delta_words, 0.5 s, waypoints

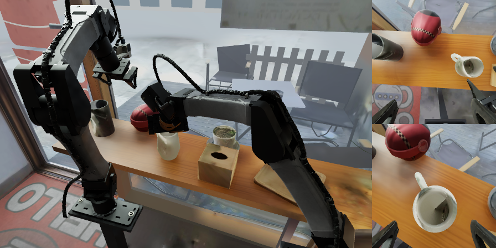R -69 437 657, -11 70 70, 99 0 16, 93. L -222 278 687, 11 89 45, 96 2 -27, 93. Camera 597, 0 54 84, 100 0 0

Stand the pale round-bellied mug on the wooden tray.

R left 5 down 54 away 29 tipaway 0
